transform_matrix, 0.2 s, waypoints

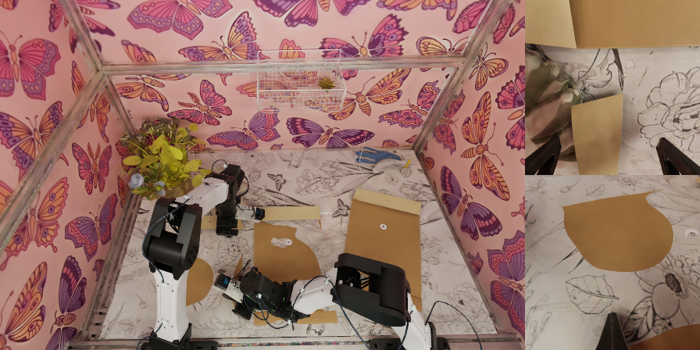R 152 188 16, 24 78 -58, 96 -29 0, 0. L 385 189 36, 7 1 -100, -100 4 -7, 91. Camera -111 69 904, 63 1 -78, -1 -100 -2
right matrix: 0.170 0.956 0.239 0.152 0.558 -0.294 0.776 0.188 0.812 0.002 -0.584 0.016; gripper: 0.000
left matrix: -0.040 -0.996 0.074 0.385 -0.999 0.041 0.014 0.189 -0.017 -0.073 -0.997 0.036; gripper: 0.091

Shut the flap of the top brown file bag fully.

right matrix: 0.178 0.956 0.234 0.150 0.587 -0.294 0.754 0.181 0.790 0.003 -0.614 0.005
left matrix: -0.033 -0.999 0.039 0.379 -0.999 0.034 0.015 0.189 -0.016 -0.038 -0.999 0.029; gripper: 0.092
